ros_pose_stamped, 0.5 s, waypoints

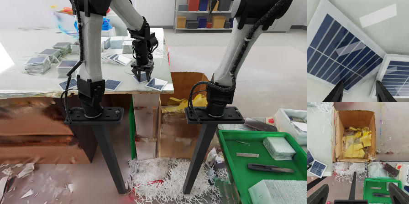R 272 -272 1104, 47 -1 -88, 1 -100 1, 92. L 264 52 797, -3 -4 -100, -33 -94 5, 49. Camera -413 4 1205, 77 0 -64, 0 -100 0
right_pose: {position: {x: 0.2718, y: -0.2719, z: 1.1038}, orientation: {x: 0.970, y: 0.008, z: 0.244, w: 0.006}}
right_gripper: {position: 0.0923}
left_pose: {position: {x: 0.2636, y: 0.0516, z: 0.7969}, orientation: {x: 0.986, y: -0.167, z: -0.009, w: 0.024}}
left_gripper: {position: 0.0488}

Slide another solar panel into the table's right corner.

right_pose: {position: {x: 0.2718, y: -0.2717, z: 1.1039}, orientation: {x: 0.970, y: 0.008, z: 0.244, w: 0.005}}
right_gripper: {position: 0.0930}
left_pose: {position: {x: 0.2656, y: 0.0601, z: 0.7961}, orientation: {x: 0.987, y: -0.160, z: -0.007, w: 0.002}}
left_gripper: {position: 0.0723}
